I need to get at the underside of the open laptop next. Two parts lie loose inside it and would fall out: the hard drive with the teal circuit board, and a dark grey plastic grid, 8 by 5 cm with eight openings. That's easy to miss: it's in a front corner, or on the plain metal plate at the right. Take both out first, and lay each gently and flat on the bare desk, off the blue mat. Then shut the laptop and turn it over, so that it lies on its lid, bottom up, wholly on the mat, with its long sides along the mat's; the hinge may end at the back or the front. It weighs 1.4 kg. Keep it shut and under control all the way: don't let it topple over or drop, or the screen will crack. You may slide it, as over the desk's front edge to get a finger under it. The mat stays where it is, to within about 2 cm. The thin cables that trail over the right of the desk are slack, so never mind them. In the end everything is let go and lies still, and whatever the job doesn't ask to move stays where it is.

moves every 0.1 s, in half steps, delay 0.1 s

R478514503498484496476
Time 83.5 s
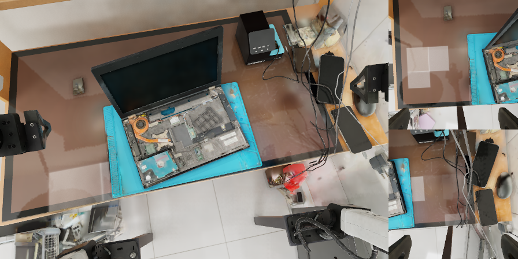C570 R597610314494589545599501511094 L420611293495589545599500512094

R456528505497468492476
R437538508495454488487
R433536510499448486500
R435534512501448484500
R435538514499446484500
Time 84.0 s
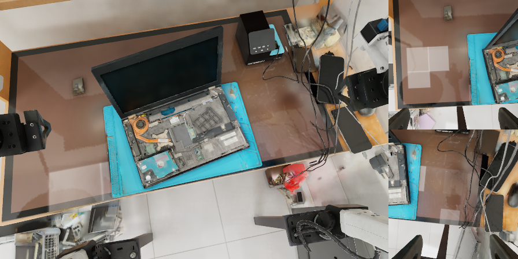C570 R587616314488591539595499532070 L420611293495589545599500512094

R437538516499446482500
R439540518499446482500
R439542516499446482500
R437540514499446482500
R437540514499446482500
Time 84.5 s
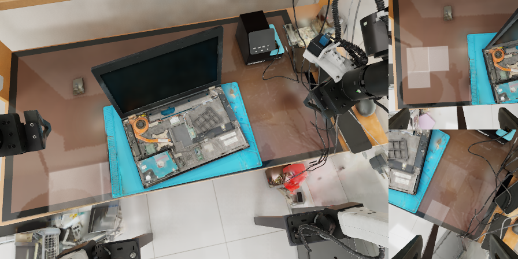C570 R573624316483593531578493563070 L420611293495589545599500512094

R437542512499446482500
R439544512499446482500
R437544510499446484500
R437544510499444484500
R437544510497444484500
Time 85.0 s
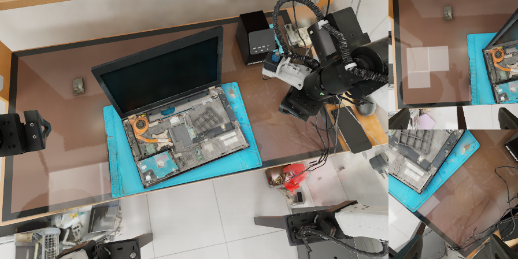C570 R559633317482596522551490585070 L420611293495589545599500512094

R437542510499444482500
R435536512499444484500
R433528516503444486500
R433522518503444488500
R433526516501442486500
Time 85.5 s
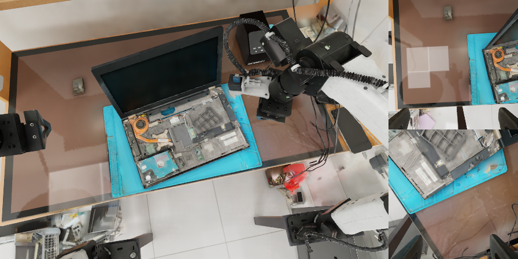C570 R548642318485598512521491597070 L420611293495589545599500512094

R433528514501442486500
R435532510499442484500
R437532506497442484500
R439532506497442484500
R442532502495442482500
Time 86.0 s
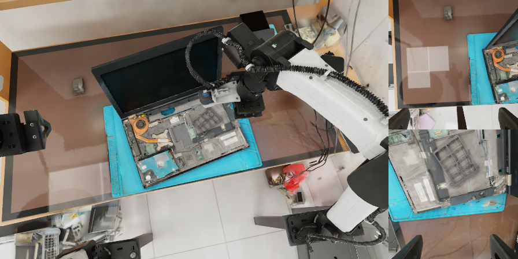C570 R533650321488599507486491599070 L420611293495589545599500512094

R468522494493458484500
R477520489491462483500
R485520485491464481500
R479520487491464481500
R489518481489472483500
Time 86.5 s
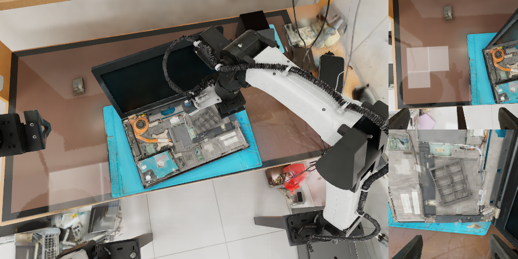C570 R522655325490599505460491591070 L420611293495589545599500512094

R497516480489476483500
R503512480489478483500
R499512482491478483500
R499514480491480483500
R501516478489480483500
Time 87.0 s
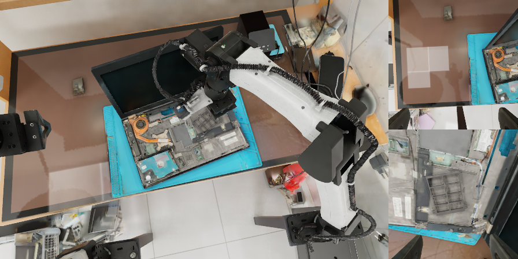C570 R516658325493600504447493584070 L420611293495589545599500512094

R503512480489482485500
R503512480489482485500
R507512478489486485500
R511510477489488485500
R515506477491492485500
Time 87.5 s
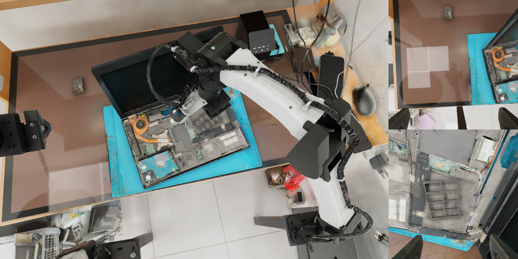C570 R513660326495600502440495580070 L420611293495589545599500512094

R519504479491494487500
R519504479491494487500
R517504479491494487500
R515504481493496490500
R513504485493498492500
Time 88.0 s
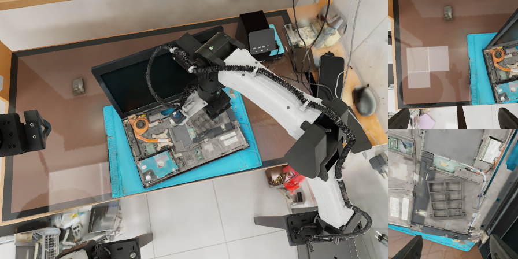C570 R513660325498600501438498578070 L420611293495589545599500512094

R511502489494498494500
R508502495
R504500498
hold
hold
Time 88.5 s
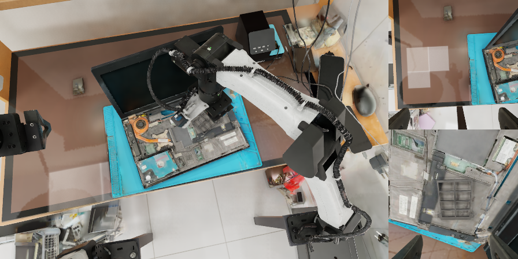C570 R515661323501600498437503578070 L420611293495589545599500512094

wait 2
R500530502502498502500
R500554502
R500570502504496504500
R489552511509496511500
R483534519515496515500
